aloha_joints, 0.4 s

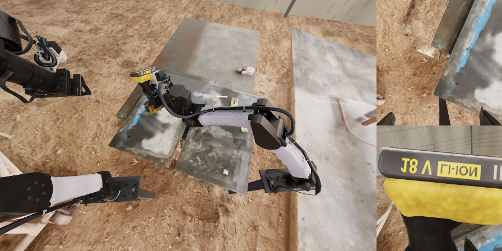R joints 60 143 111 32 13 10, 384 220 214, 67 74 -1, 73 -66 -18, 44. L joints 14 78 97 -85 6 10, 272 428 316, 43 0 -90, 4 -100 1, 82. Camera -48 83 648, 49 -5 -87, -5 -100 2
[0.237, 1.361, 1.701, -1.488, 0.109, 0.181, 0.89, 1.052, 2.504, 1.942, 0.550, 0.225, 0.179, 0.47]

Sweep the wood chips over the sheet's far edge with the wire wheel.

[0.237, 1.361, 1.701, -1.488, 0.109, 0.181, 0.90, 1.061, 2.528, 1.936, 0.620, 0.287, 0.162, 0.00]
